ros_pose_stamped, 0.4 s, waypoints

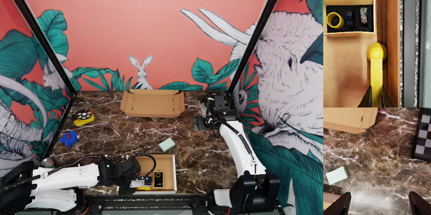R 330 -270 193, 49 8 -87, 17 -99 0, 84. L 77 57 39, 0 -35 -94, -100 2 0, 15. Camera -126 -58 870, 64 -1 -77, -1 -100 0
right_pose: {position: {x: 0.3305, y: -0.2698, z: 0.1926}, orientation: {x: -0.962, y: -0.084, z: -0.259, w: 0.022}}
right_gripper: {position: 0.0835}
left_pose: {position: {x: 0.0767, y: 0.0568, z: 0.0392}, orientation: {x: 0.688, y: -0.704, z: 0.126, w: 0.126}}
left_gripper: {position: 0.0155}

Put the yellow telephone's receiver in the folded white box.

right_pose: {position: {x: 0.3305, y: -0.2697, z: 0.1927}, orientation: {x: -0.962, y: -0.084, z: -0.259, w: 0.022}}
right_gripper: {position: 0.0828}
left_pose: {position: {x: 0.0771, y: 0.0566, z: 0.0391}, orientation: {x: 0.688, y: -0.703, z: 0.127, w: 0.125}}
left_gripper: {position: 0.0286}
